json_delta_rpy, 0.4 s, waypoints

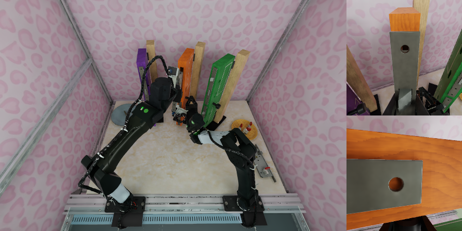R 507 -54 272, 97 -5 25, -24 11 96, 30. L 421 42 450, 92 -35 -19, -36 -93 -1, 20. Camera -111 59 883, 63 0 -78, -1 -100 0

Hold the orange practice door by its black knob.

{"right": {"grip": 0.00}, "left": {"position": {"x": 8.4, "y": -4.9, "z": 2.7}, "rotation": {"roll": 0.1, "pitch": 0.0, "yaw": -0.1}, "grip": 0.00}}
